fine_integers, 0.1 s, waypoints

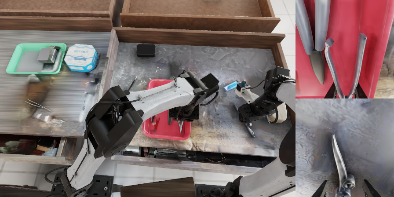R 300 -353 7, 2 -1 -100, 39 -92 1, 50. L 269 -89 24, 1 -1 -100, -4 -100 1, 26. Camera 10 0 704, 44 6 -90, 8 -100 -3
29953,-35292,656,30697,6214,312,5043,26911,-8948,2412,31353,-655,140,2552

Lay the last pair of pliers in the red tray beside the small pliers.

29747,-35192,22,30837,6053,38,1556,26816,-8872,806,31386,-628,-37,1336
